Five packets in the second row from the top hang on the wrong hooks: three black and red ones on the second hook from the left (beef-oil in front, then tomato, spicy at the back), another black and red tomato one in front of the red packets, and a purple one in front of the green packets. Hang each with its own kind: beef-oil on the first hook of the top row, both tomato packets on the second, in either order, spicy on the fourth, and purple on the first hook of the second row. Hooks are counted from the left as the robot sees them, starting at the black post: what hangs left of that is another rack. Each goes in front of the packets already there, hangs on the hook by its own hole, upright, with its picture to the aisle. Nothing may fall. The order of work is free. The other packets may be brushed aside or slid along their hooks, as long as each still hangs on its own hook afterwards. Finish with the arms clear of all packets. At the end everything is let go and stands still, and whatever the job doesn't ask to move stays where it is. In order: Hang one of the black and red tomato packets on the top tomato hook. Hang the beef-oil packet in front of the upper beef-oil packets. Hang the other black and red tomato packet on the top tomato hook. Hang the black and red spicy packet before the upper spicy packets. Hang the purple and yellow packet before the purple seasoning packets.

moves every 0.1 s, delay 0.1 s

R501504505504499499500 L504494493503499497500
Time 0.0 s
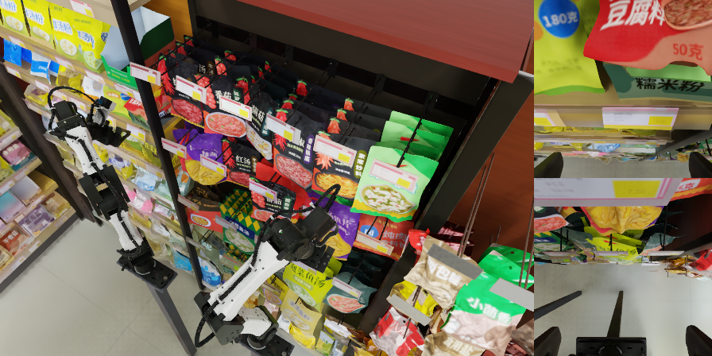C551 R529737382524588540584502446094 L374733505542554573585504448094

R502509510508497499500 L507488486507498495500
R502514516515495497500 L513477476512497491487
R502511522521493495500 L518460469519497489487
R502504522521492494500 L518455474520498490493
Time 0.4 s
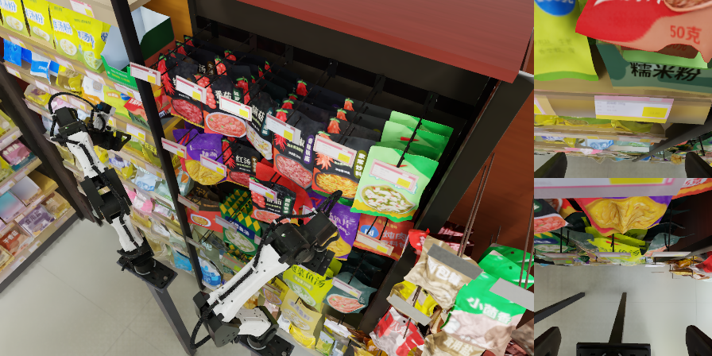C551 R529744383523586546584507446094 L375734499541550576588500452081

R504500527523491493500 L522454475521500489491
R506502530524490492500 L525457477521501487491
R504502525521491493500 L521467481516501488495
R504501526523490492495 L524463479518502488490
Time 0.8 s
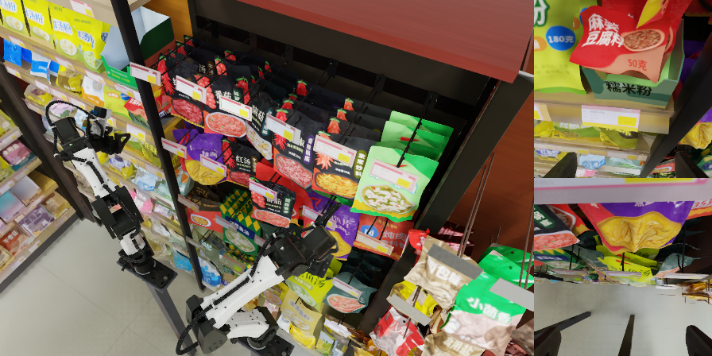C551 R530751389522577560587513452094 L381726491543533584589498455073

R505499528526489491495 L527460477520502488491
R504504530528487491495 L530464473520503487487
R504504531529486490500 L531460472521504488491
R504500531530485489500 L530458472521505490487
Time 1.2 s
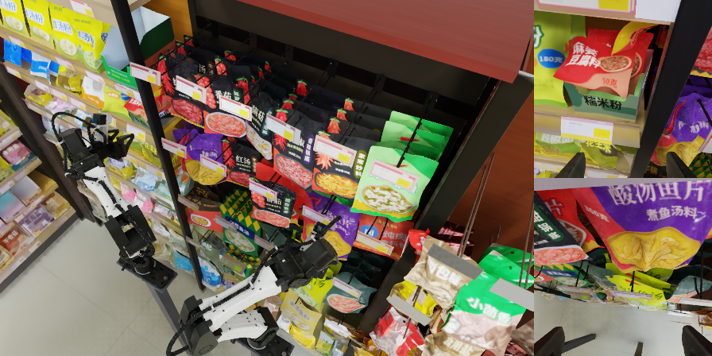C551 R531758395520563575590519461088 L389720484545514588589493455055

R504497529531484488500 L529462472520505490491
R503494527530484488500 L529464471519505490488
R502492525529484489500 L529466469519506490492
R500491522527484489500 L528466467519506490488
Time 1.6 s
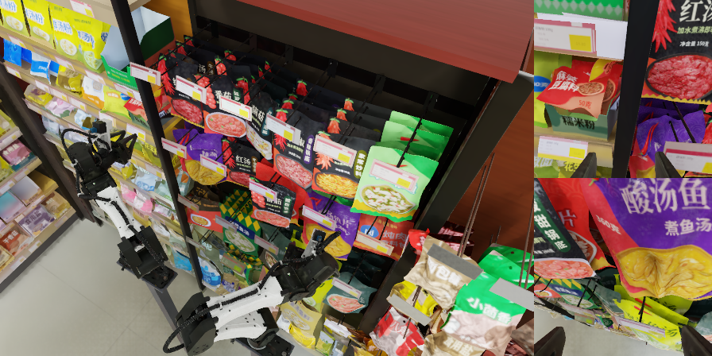C551 R533766402513543589595521476088 L395713476547494588588490453040

R500491520525484490500 L529467465520507490491
R498493517523485491494 L528468462520507490487
R497493514521485491494 L527469460521507489491
R495492511519485491500 L525469456522507489487
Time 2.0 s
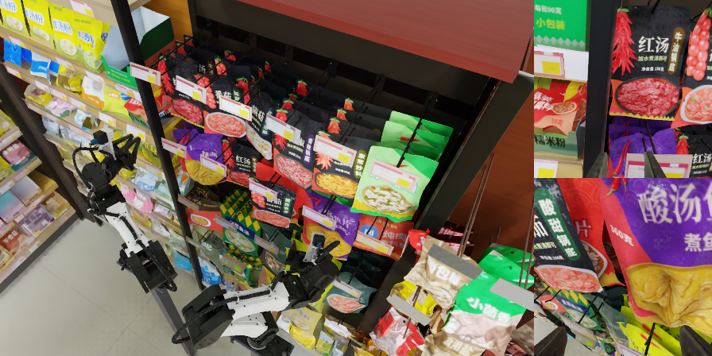C551 R533771407504526597597522490082 L403708466552476582583490445023

R494489509518485490500 L521470457521507488491
R494487506514488490500 L515474465517505489495
R492489505513488491500 L513475467516504490495
R491491504512488491500 L510479470515503490495
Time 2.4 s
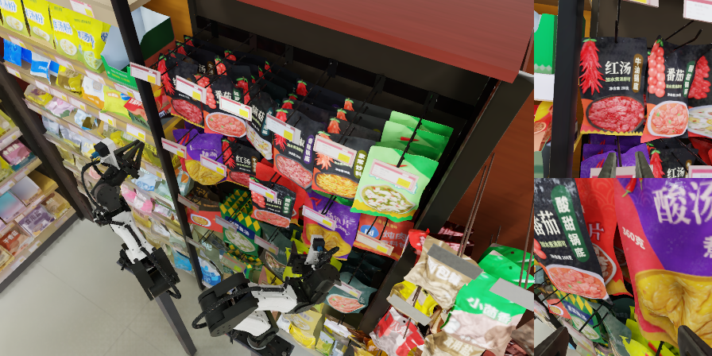C551 R533771409495514599599516503082 L409704457555461574578492437012

R491496503509489494500 L505483477512502491500
R489498503509488493500 L501486484509500493500
R488497503509488492500 L498488490506499494500
R489498502507489494500 L496491494504499494500
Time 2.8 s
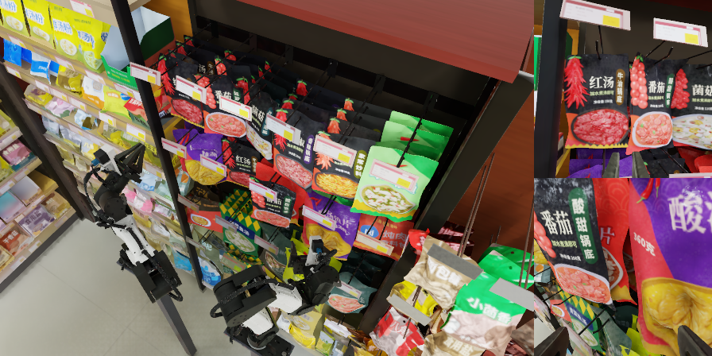C551 R532773411488508599599513511082 L412701452556454569576495435010

R488497501507490494494 L496493496503498494500
R487496501507489493494 L495494497503498494500
R486501501506489495500 L495495498503498494500
R487500501505490496500 L495496500501498495500
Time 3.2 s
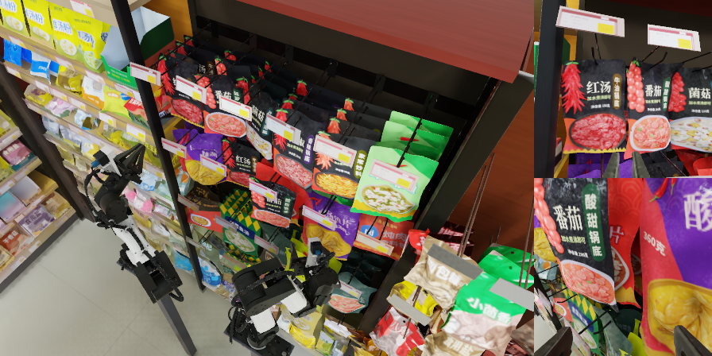C551 R530775411481504598598509518077 L412700451555451568576496435010

R487499500505490495500 L496497500500499496500
R487499500505490494500 L497499501
R488500500503492496500 L498500502
R490499500502494497500 L498501502
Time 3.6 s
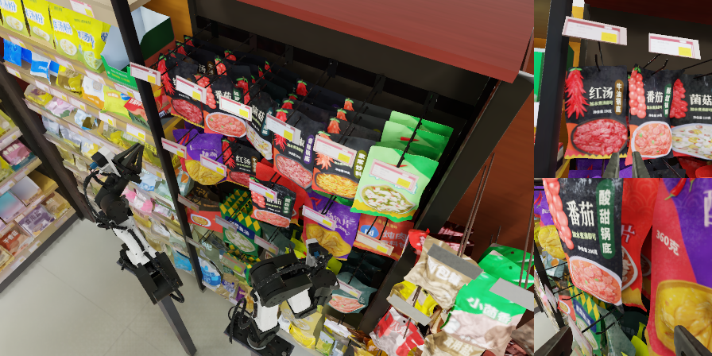C551 R529776412475501597597505525077 L411699450553449568576494436010

R492497500501495498500 L499501502
R493498500501496499500
R494499500501497500500
R494499500500497500500
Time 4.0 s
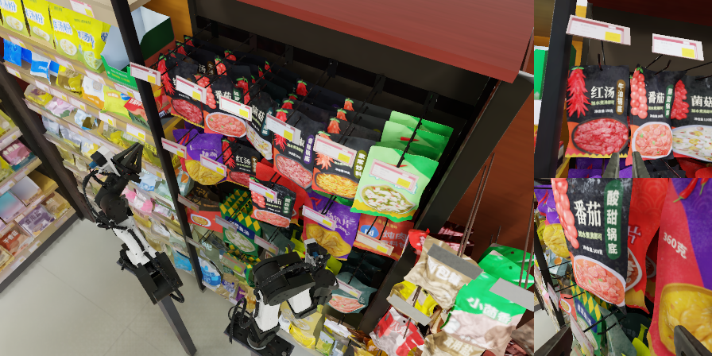C551 R528775412473500596596501527077 L410699451552449568576492436010

R495501500
R496501499
R498500499
hold
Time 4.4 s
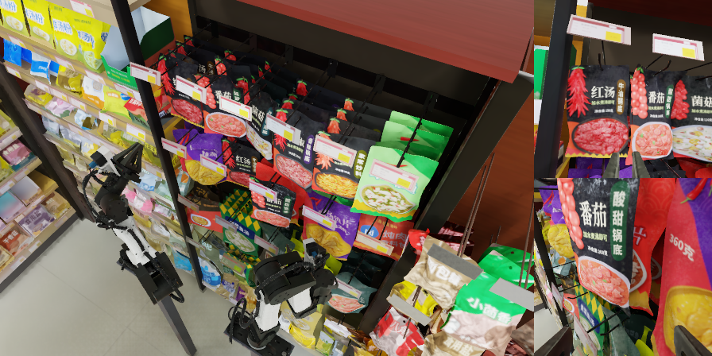C551 R527775412471500596596503529077 L410699451552449568576492436010

hold
hold
hold
hold
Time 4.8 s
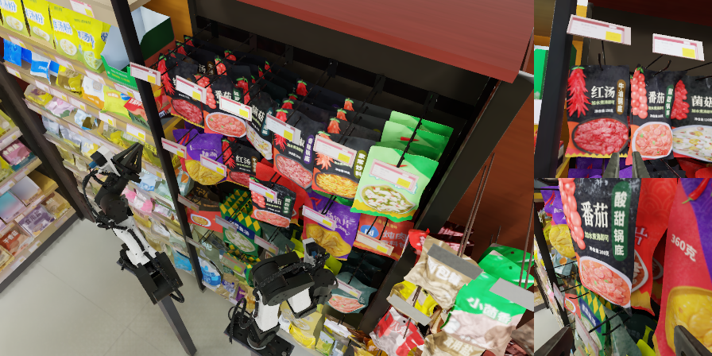C551 R527775412471501596596503529077 L410699451552449568576492436010

hold
hold
hold
R497501509501498500500
R493503517500496500500
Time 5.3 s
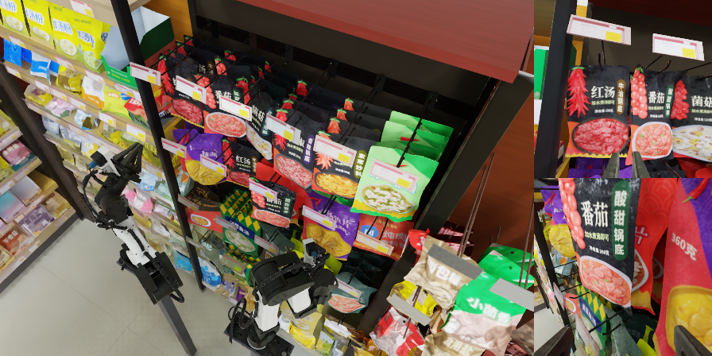C551 R526775412470501596596503529077 L410699451552449568576492436010

R489505530500492499500
R491505539500492499500
R501505533500497499500
R502507535500499500500
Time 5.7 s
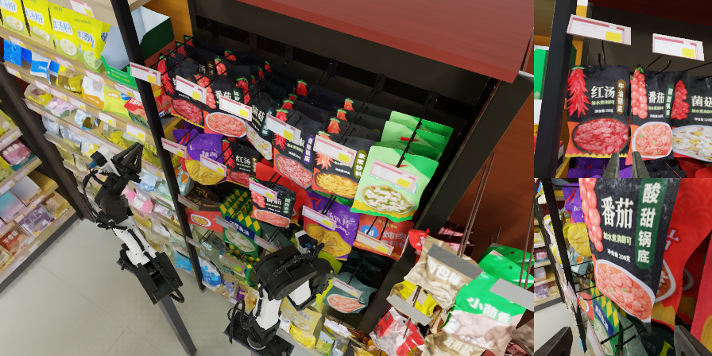C551 R519776421456501590590503544077 L410699451552449568576492436010

R499507538500498500500
R501505533
R500502533
R500501532501504499500
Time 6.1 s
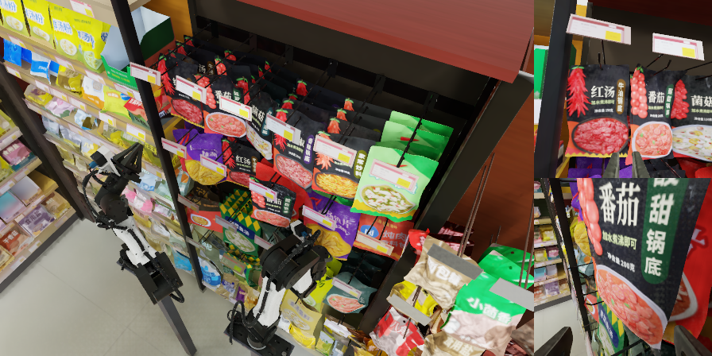C551 R515778429451501587587503549077 L411700451553449568576492436010

R497502537500504500500
R496502539500505500500
R500503534500506501500
R504503529499507501500
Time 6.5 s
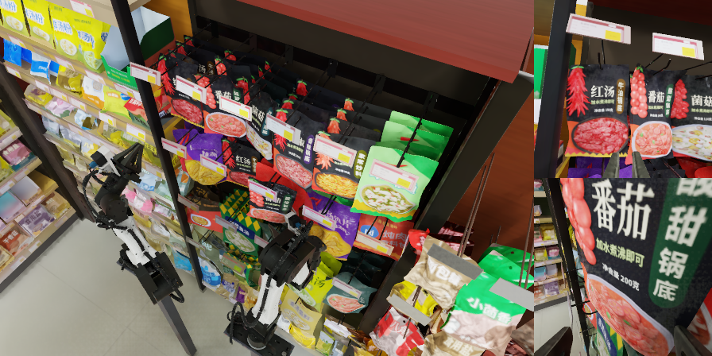C551 R510778438449501586586502551077 L411700451553449568576492436010

R507503520499505501495
R507502513500504501495
R505502508500500501478
R502502505500498501481
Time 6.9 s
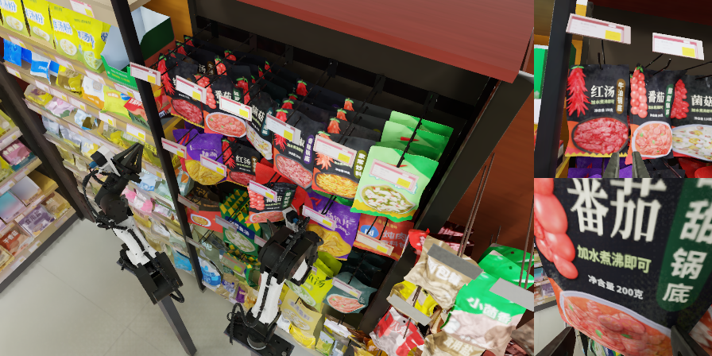C551 R510778440450502587587502550063 L411700451553449568576492436010

R500501503501495500471
R499501501501493500481
R497501499501492500471
R496502498501491501481
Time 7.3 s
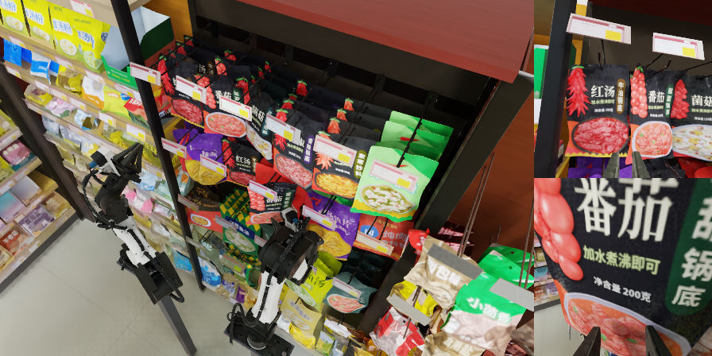C551 R509778439446502584584502554025 L410700451553449568576492436010

R498502498501492501482
R500501500501494500492
R503498502502496500490
R504497503502498499495
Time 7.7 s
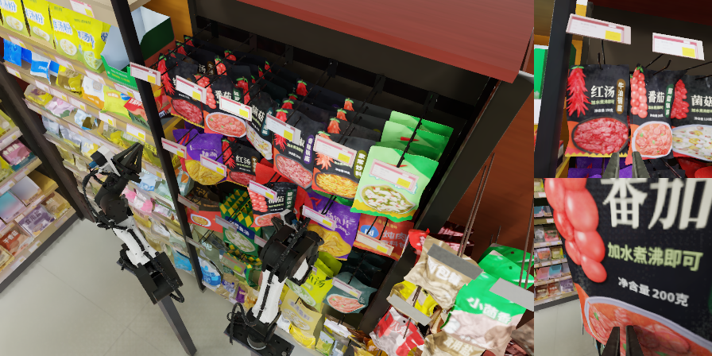C551 R506779437440502580580504560000 L411699451553449568576492436010

R506498504
R506498505
R507498505
R506497504500500500500
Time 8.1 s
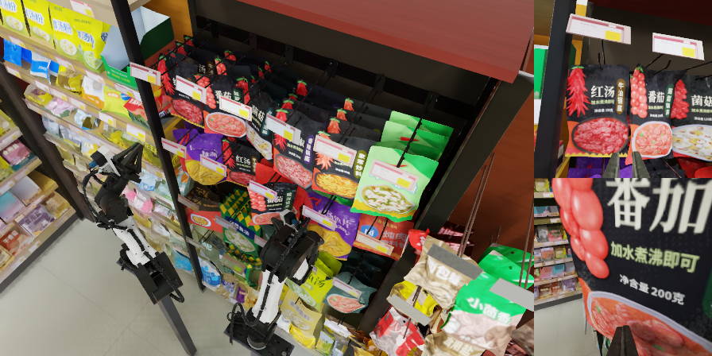C551 R506779437439501579579503561000 L411699451553449568576492436010

R504498501499499502500
R499499496495498504500
R496498494494498505500
R495497493493498506500
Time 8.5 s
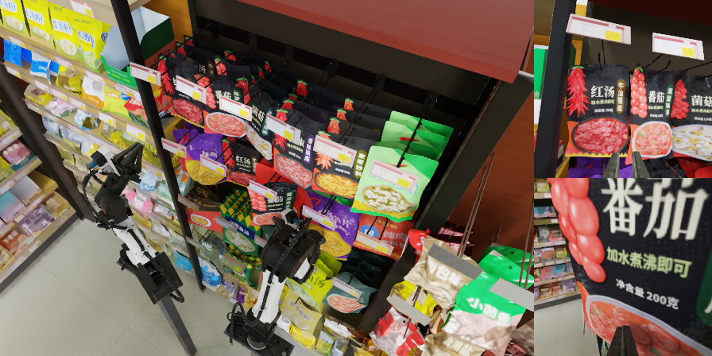C551 R507779437438502579579506562000 L411699451553449568576492436010

R495495492494498505500
R495496491493498506500
R494497489491497507500
R494498490492498506500
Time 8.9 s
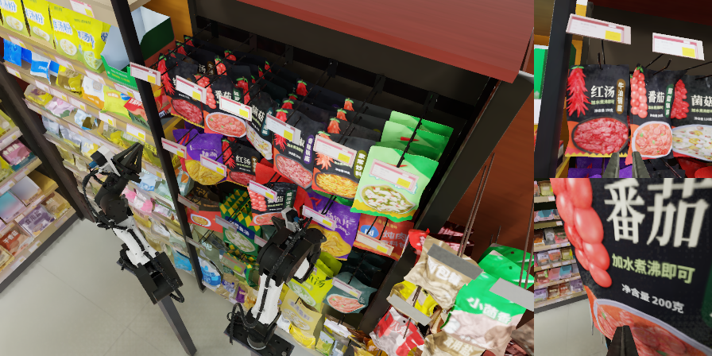C551 R506776436436503577577512563000 L411699451553449568576492436010

R495500492493498505500
R496503494495499504500
R497504495496499503500
R497502495
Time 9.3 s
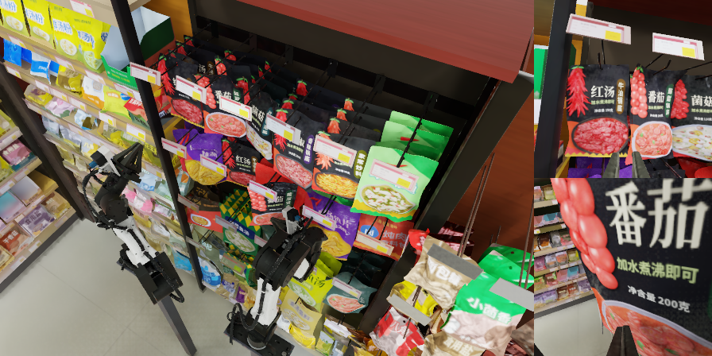C551 R505776435435504576576516563000 L411699451553449568576492436010

R497502496
R498501496
R498499497
R499499498
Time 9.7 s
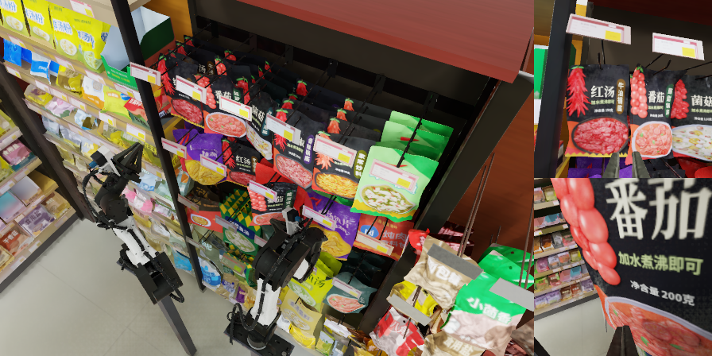C551 R505777434435504576575519563000 L411699451553449568576492436010

hold
hold
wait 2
R497500501501505499500
R493500501502509498500
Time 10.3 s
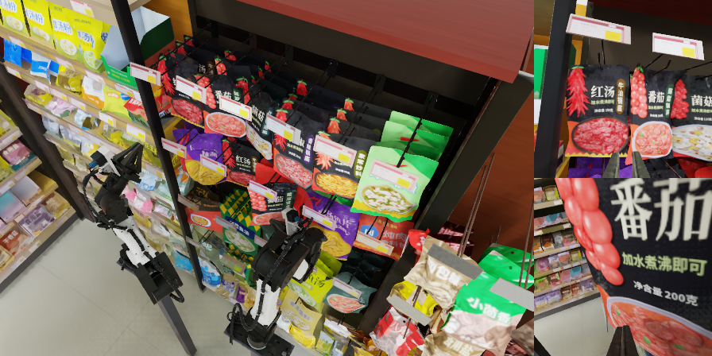C551 R504777433435504576575519563000 L411699451553449568576492436010

R489499504504517497500
R488495509507522495500
R488492512508526493500
R493488514510530493500
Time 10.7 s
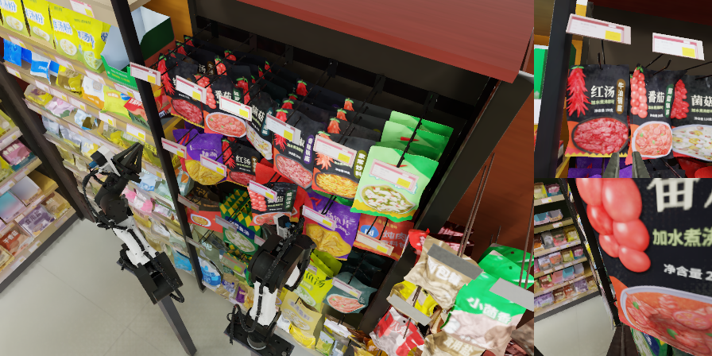C551 R497781431444507583582518554000 L411699451553449568576492436010

R498485517510530492500
R503486520509529493500
R510485525509527493500
R514485527509525493500
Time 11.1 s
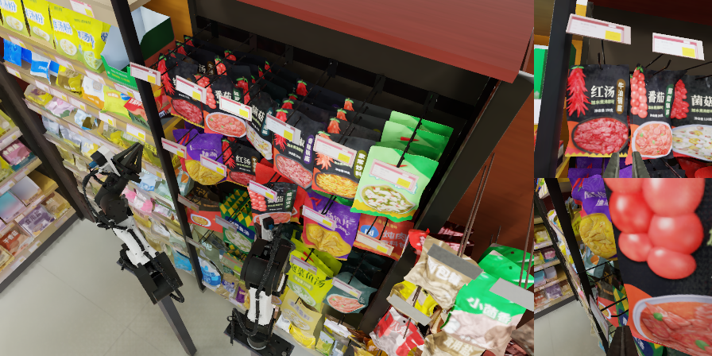C551 R491781435462508592592511538000 L411699451553449568576492436010

R516486527508522494500
R517486529508520494500
R517486530508517496500
R516487531508514497500
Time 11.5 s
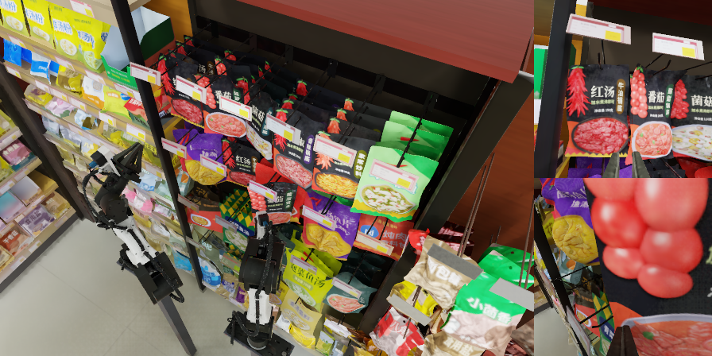C551 R493780440476508597597505524000 L411699451553449568576492436010

R515488528507513498500
R513486527508511498500
R511484518508509498514
R510486511507507499506
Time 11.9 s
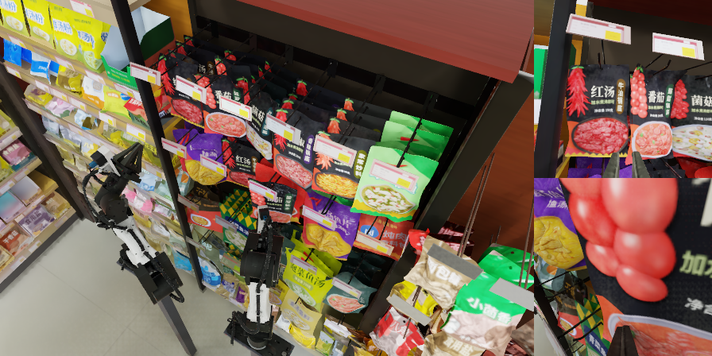C551 R496781445483508598599504517003 L411699451553449568576492436010

R510486494507505499500
R510486481506503499500
R510486471505499499507
R509481468506494499507
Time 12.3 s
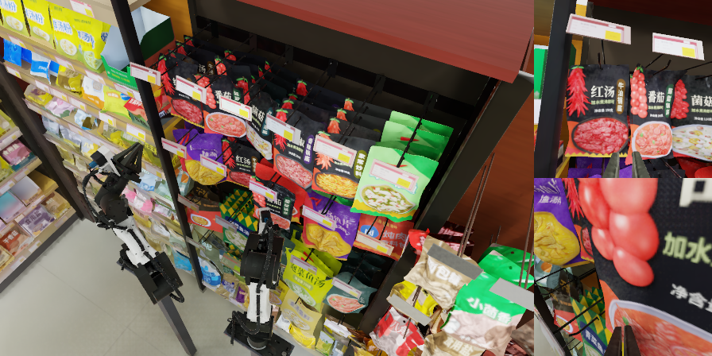C551 R499781439486509599599504514006 L411699451553449568576492436010

R509482471504488499514
R507491471499483499511
R509497469496483499524
R509503465494483499519
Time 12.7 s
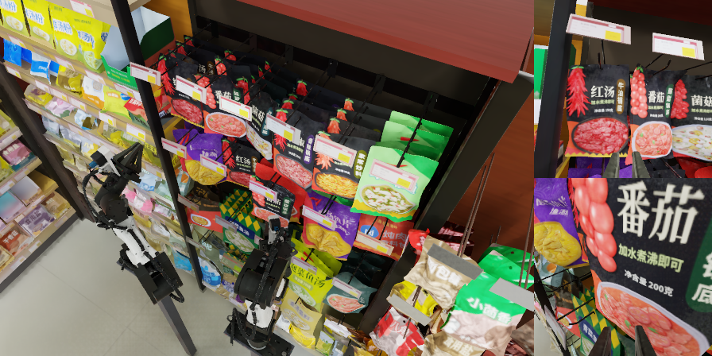C551 R506776430480506598598501520027 L411699451553449568576492436010

R501507473494486500510
R503510473495487502518
R505509472496489502518
R508506477498493502509
